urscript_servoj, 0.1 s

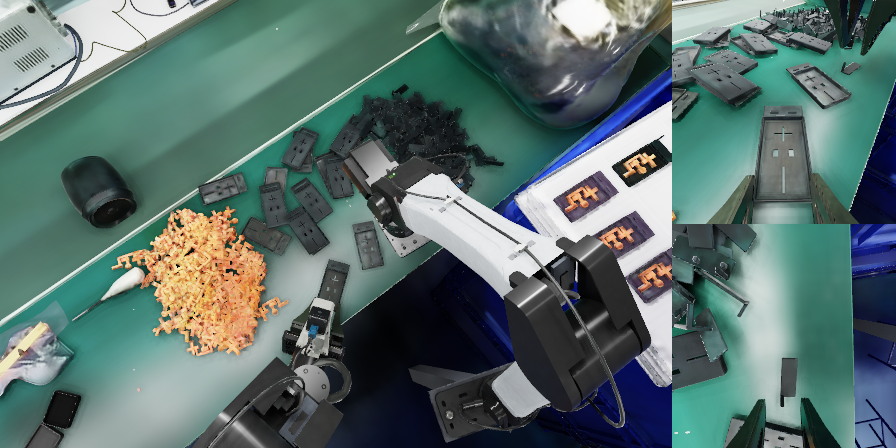R joints 16 105 68 -54 12 95, 311 -176 40, 3 -21 -98, -98 -20 1, 27. L joints -57 121 7 90 -21 -10, 225 -4 12, 76 -52 -38, -55 -83 1, 41. Camera 152 -2 779, 27 -8 -96, -31 -95 0
servoj([0.2879, 1.8412, 1.1781, -0.9379, 0.2154, 1.6573]) # right
rq_move(181) # right
servoj([-0.9918, 2.1105, 0.1143, 1.5693, -0.3661, -0.1740]) # left
rq_move(143) # left

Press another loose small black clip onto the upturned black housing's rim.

servoj([0.2771, 1.8507, 1.1405, -0.8966, 0.2137, 1.6906]) # right
rq_move(184) # right
rq_move(172) # left
